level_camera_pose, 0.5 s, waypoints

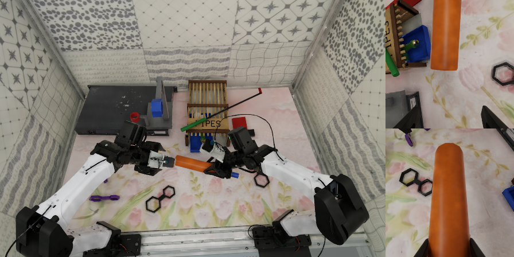R 43 801 372, -75 66 8, 27 19 94, 41. L -132 761 385, 51 81 29, -19 43 -88, 67. Camera 928, -2 82 57, 100 2 0
R511700343425566508527519594041 L467690346551581529481543412067

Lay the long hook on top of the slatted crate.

R491702349426567509528518594000 L455691351561572533475556421067
